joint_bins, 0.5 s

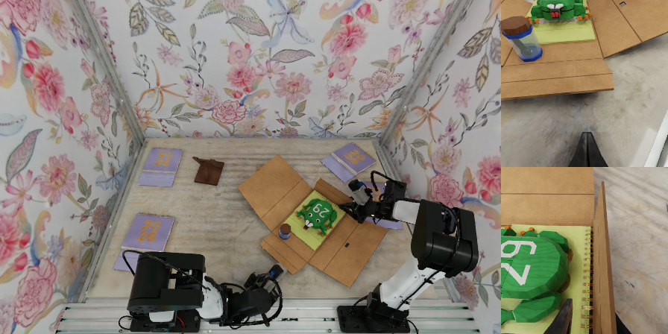R joints -18 101 46 -7 -47 -53, 371 -293 50, 53 61 -59, 74 -67 -2, 26. L joints -86 99 18 44 -32 -21, 107 -23 18, 57 -65 -50, -76 -65 -1, 0. Camera -136 65 878, 64 -1 -77, 0 -100 1

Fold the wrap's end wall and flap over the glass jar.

128 128 128 128 128 128 71 128 129 128 129 128 128 0
